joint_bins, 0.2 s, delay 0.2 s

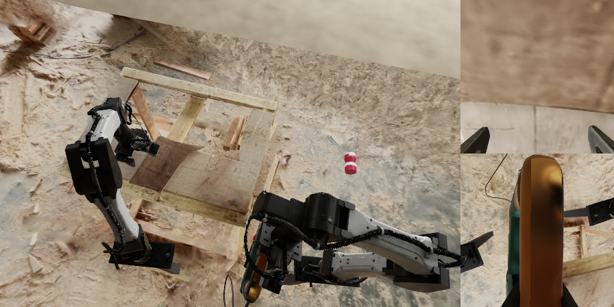R joints 77 74 87 -89 -20 -87, -4 -73 956, -27 32 -91, 27 93 24, 28. L joints 17 113 86 -66 5 116, 346 397 751, -3 -10 -100, -99 17 1, 94. Camera -102 14 1655, 47 3 -88, 9 -100 1

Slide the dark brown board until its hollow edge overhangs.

128 128 128 128 128 128 0 128 128 128 128 128 128 255
